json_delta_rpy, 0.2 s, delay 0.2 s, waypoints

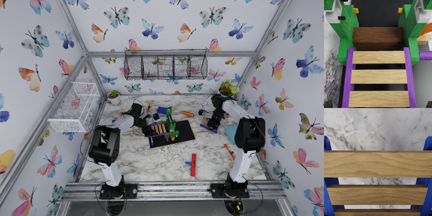R 384 -282 75, 1 1 -100, 85 -52 0, 83. L 356 114 89, 13 -70 -70, -98 -20 2, 94. Camera -117 68 881, 63 0 -78, -1 -100 0

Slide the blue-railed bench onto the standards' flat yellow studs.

{"right": {"position": {"x": 38.0, "y": -2.4, "z": -29.6}, "rotation": {"roll": -0.5, "pitch": -0.3, "yaw": 1.3}, "grip": 0.44}, "left": {"position": {"x": -0.6, "y": 0.3, "z": -0.4}, "rotation": {"roll": 0.0, "pitch": -0.2, "yaw": 0.3}, "grip": 1.00}}
